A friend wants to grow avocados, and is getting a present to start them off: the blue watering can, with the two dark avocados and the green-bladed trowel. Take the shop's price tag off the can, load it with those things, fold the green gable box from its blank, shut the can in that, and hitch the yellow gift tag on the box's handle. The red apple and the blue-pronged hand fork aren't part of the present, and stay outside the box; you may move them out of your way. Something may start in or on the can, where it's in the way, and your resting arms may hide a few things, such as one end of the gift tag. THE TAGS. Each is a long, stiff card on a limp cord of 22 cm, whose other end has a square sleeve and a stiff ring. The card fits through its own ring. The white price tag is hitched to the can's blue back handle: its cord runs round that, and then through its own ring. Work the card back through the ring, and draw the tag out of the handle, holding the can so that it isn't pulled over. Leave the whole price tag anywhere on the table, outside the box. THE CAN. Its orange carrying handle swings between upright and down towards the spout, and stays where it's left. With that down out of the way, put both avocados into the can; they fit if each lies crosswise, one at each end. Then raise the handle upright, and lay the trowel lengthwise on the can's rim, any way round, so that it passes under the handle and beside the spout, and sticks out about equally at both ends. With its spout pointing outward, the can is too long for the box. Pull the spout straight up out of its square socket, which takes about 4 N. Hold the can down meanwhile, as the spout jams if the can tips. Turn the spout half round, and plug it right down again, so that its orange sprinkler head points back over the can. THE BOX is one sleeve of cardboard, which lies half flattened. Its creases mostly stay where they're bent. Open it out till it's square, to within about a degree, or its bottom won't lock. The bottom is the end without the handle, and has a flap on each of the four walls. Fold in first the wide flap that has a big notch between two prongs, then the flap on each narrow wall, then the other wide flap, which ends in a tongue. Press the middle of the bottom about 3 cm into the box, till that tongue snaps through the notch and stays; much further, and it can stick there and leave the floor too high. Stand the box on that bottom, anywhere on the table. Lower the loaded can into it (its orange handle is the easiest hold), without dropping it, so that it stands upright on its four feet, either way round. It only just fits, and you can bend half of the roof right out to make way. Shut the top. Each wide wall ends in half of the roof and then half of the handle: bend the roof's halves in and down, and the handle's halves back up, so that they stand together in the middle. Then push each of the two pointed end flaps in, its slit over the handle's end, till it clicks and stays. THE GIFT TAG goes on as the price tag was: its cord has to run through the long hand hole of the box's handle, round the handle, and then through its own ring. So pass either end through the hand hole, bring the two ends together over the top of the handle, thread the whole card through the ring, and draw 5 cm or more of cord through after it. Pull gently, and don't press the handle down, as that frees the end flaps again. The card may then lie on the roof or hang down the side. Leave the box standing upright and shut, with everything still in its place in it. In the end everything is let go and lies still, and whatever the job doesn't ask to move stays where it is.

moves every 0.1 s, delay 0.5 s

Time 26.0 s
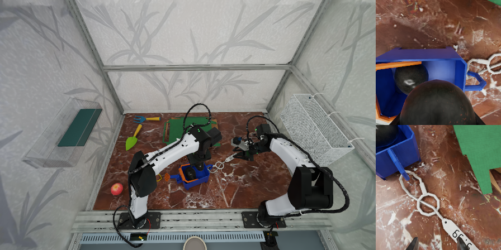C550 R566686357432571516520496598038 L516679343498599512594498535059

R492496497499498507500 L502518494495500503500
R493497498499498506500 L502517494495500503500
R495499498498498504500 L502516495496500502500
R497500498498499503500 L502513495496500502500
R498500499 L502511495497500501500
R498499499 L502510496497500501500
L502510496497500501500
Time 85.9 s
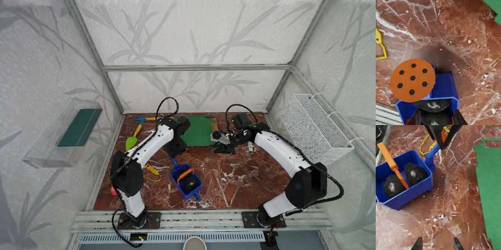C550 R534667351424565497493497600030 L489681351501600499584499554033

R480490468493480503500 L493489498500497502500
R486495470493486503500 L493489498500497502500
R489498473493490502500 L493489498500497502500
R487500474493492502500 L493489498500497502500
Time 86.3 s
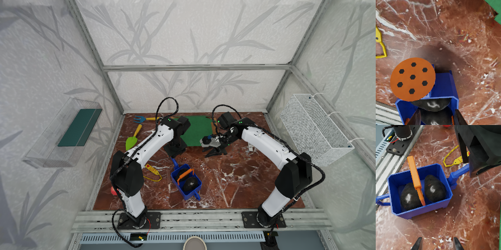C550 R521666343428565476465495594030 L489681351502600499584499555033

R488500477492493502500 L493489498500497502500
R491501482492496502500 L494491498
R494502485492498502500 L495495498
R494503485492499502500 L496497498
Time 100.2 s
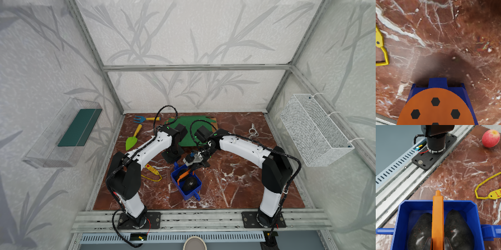C550 R504678326434560454441497581012 L484691348500600498582501558014

R508519501501500491490 L502489500505500497490
R508518501501500492490 L503489501504500497490
R508518501501500492490 L503489502504501498490
R508518501501500491490 L503489502503501498490
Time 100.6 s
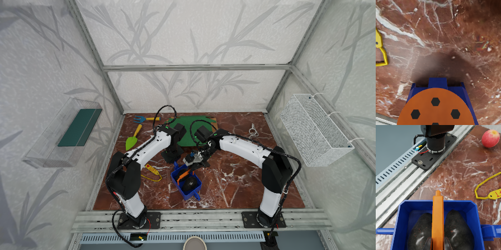C550 R504678326434560454441497581012 L484691348502600498582500557014

R508518501501500491490 L503489501503501498490
R508518501501500491490 L503489501503501498490
R508518501501500491490 L503489501503501498490
R508518501501500492490 L503489501503501498490
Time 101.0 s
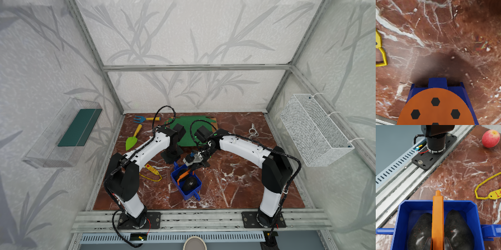C550 R504678326434560454441497581012 L484691348502600499582498557014

R508518501501500492490 L503489501503501498490
R508518501501500491490 L503490501503501498490
R508518501501500491490 L503490502503501498490
R508518501501500491490 L503490502503501498490
R508518501501500492490 L503490502503501498490
R508518501501500492490 L502495501501501500490
R508518501501500491490 L502500501500501502490
R508518501501500491490 L502499502497501501490
R508518501501500491490 L502497504494501499490
R508518501501500491490 L503495504494501499490
R508518500501500492490 L504493503494501499490
R508518499501500491490 L504492501498500501490
R508518498501500491490 L504492500501500502490
R509518498500500491490 L505492498504500503490
R509518498500500491490 L506492498506500504490
R509518498500500491490 L504492499506499502490
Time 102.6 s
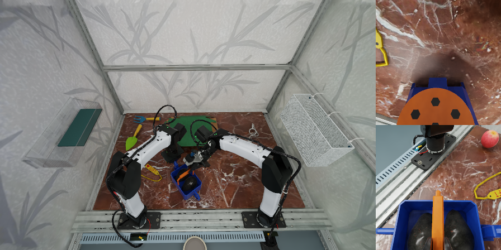C550 R503678327434559454441497581012 L484691349501600498582501557014

R509519498500500490490 L503495499505499500490
R509519498500500490490 L502498500501499496490
R509519498500500490490 L501500500498500494490
R509518498500500491490 L501504500494500492490
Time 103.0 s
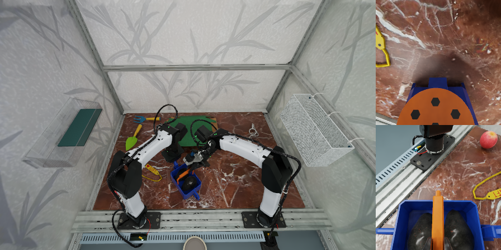C550 R503678327433559454441497581012 L484690349498600499582502557014

R509518498500500491490 L501506500492501490490
R509518498500500490490 L502506500495502491490
R509519498500500490490 L504505499497502493490
R509519498500500490490 L506505498501503497490
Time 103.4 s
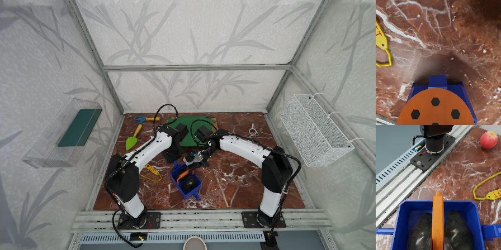C550 R503678327433559454441497581012 L484688348497600503582500557014

R509518498500500491490 L506504497504502500490
R509518498500500491490 L507503497506502502490
R509518498500500490490 L506502497507501505490
R509519498500500490490 L506502498504500505490
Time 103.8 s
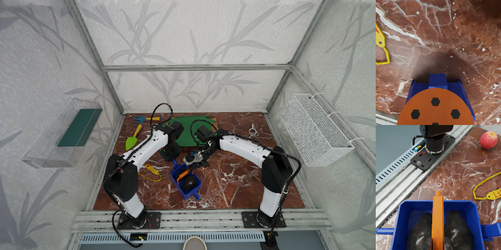C550 R503678327433559454441497581012 L483688349505600499581497559014

R509518498500500490490 L505503500501499504490
R509518498500500491490 L503505501496499501490
R509518498500500491490 L503505502492500500490
R509518498500500490490 L504505502492500500490
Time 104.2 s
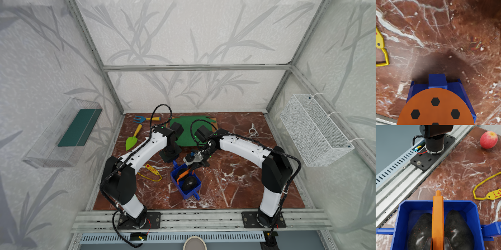C550 R503678327433559454441497581012 L483688348504600504582494557014

R509519498500500490490 L504507500493500499490
R509519498500500490490 L504507499495501499490
R509518498500500490490 L505506500496501499490
R509518498500500491490 L505506500496501499490
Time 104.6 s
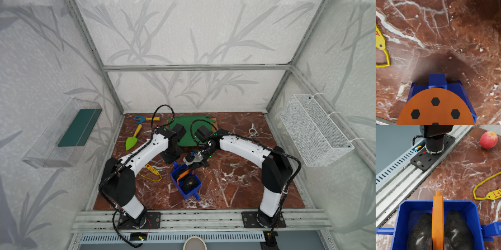C550 R503678327433559454441496581012 L484687348501600506582496557014

R509518498500500490490 L505506500496501499490
R509518498500500490490 L505506500496501499490
R509518498500500490490 L505506500496501499490
R509518498500500491490 L505506500496501499490
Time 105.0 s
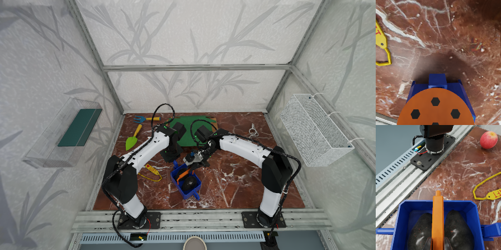C550 R503678327433559454441496581012 L484687348501600503582498558014

R509518498500500490490 L505506500497501499490
R509518498500500490490 L505506500497501499490
R509518498500500490490 L504504500
R509518498500500491490 L504502500
R509518498500500491490 L504502500
R509518498500500490490 L504502500
R509519498500500490490 L504502500
R509518498500500490490 L504502500
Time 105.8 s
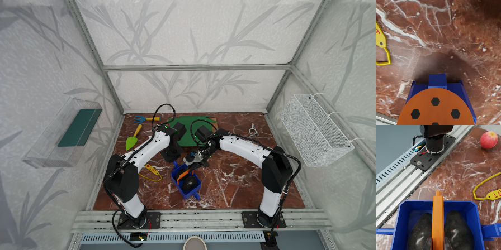C550 R503678327433559454441496581012 L484688348500600501582499558014

R509518498500500491490 L504502500
R509518498500500490490 L504502500
R509518498500500490490 L504502500
R509518498500500490490 L503502500
R509518498500500491490 L503501500
R509518498500500491490 L503501499
R509518498500500490490 L502501499
R509519498500500490490 L502500499
R509518498500500490490 L502500499
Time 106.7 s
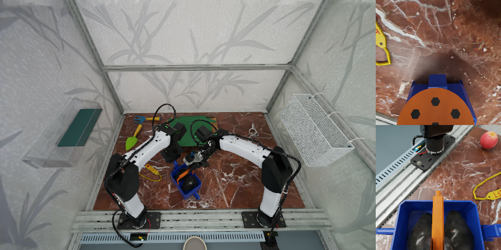C550 R503678327433559454441497581012 L484688348500600501582500557014

R509518498500500491490 L502500499
R509518498500500491490 L502500499
R509518498500500490490 L502500499
R509519498500500490490 L502500499
R509518498500500490490 L502501499
R509518498500500491490 L501497499
R509518498500500491490 L500493498499500500490
R509518498500500490490 L500488499
R509519498500500490490 L501484499499500500490
R509519498500500490490 L500482499
R509518498500500491490 L500482498
R509518498500500491490 L497489497
R509518498500500491490 L494497494497500504490
R509518498500500490490 L492501493497500505490
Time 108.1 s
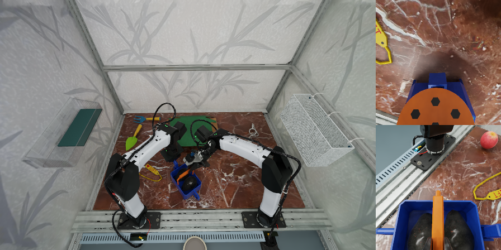C550 R503678327433559454441497581012 L484687348500600500582500557014

R509519499500500490490 L493502495498500504490
R509518499500500490490 L493501496499500504490
R509518498500500491490 L493500497499500504490
R509518498500500491490 L493500497499500504490
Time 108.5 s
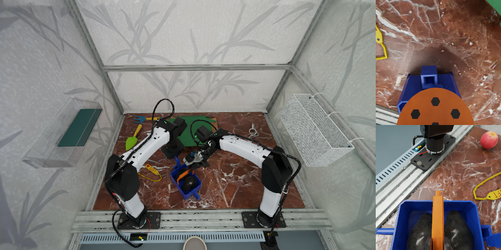C550 R503678327433559454441497581012 L486681350504600502582496557014

R509518499500500491490 L493500497499500504490
R509519499500500490490 L494500497499500504490
R509519499500500490490 L494501497499500504490
R509519499501500490490 L494501497499500503490
R509518499500500490490 L494501498500500503490
R509518498500500491490 L494501498500500503490
R509518499500500491490 L495501498500500503490
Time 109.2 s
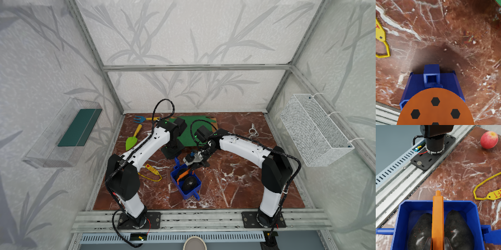C550 R503678327433559454441497581012 L486681349503600500582497557014

R509518499500500491490 L494501498500500503490
R509518499500500490490 L494501498500500503490
R509519499500500490490 L494501498500500503490
R509519499500500490490 L495501498500500503490
R509518499500500491490 L495501498500500503490
R509518499500500491490 L495501498500500503490
R508515499500500492490 L494501498500500503490
R506512499500500494490 L494501498500500503490
R505509500500500495490 L495501498
R503506500500500496490 L495501498
R502502500500500498490 L495501498
R501499500500500500490 L495501498
R501499500500500499522 L496501498
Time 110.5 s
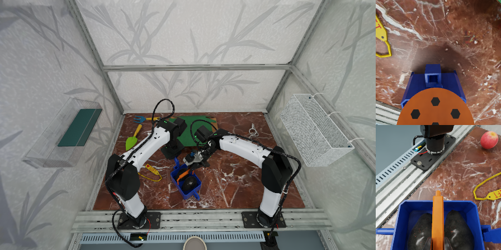C550 R503678327433559454441497581012 L486681349503600500582498557014

R501499500500500499522 L496501498
R501499500500500499518 L496501498
R499496501 L496501498
R498493502 L497501498
R498493502 L497501498
R503483506 L497501498
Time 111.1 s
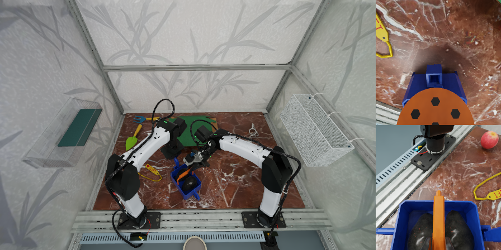C550 R503678327434559454441497581023 L485681349502600500582499557014

R508473509 L497501498
R516467520502505502500 L497501498
R523466529503510501500 L497501498
R520475524502510501500 L497501499
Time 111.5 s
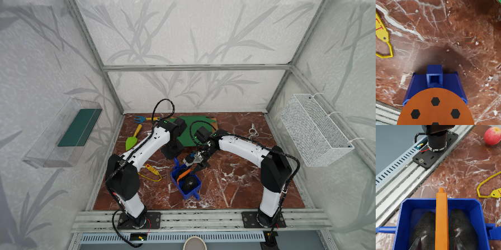C550 R504679326435560453441499581032 L485681349502600500582499557014

R521478525503513500500 L499500499499507501490
R522478529504516501500 L501498500500514500490
R521479527504516501500 L501498501500515500490
R523483534504519501500 L502497502500517500490
